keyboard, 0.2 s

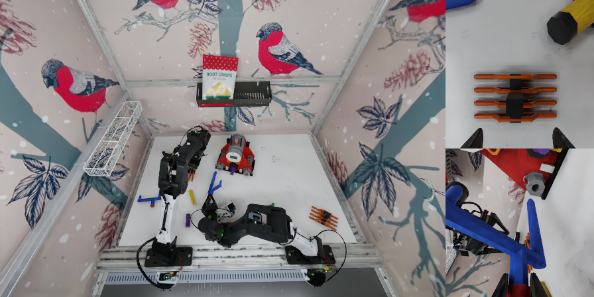R -79 814 367, -9 8 99, 21 98 -6, 18. L -200 810 567, -41 91 7, 14 -1 99, 60. Camera 897, -2 77 64, 100 2 0

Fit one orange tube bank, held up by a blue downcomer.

R> a1 x14 L> a7 f14 s1
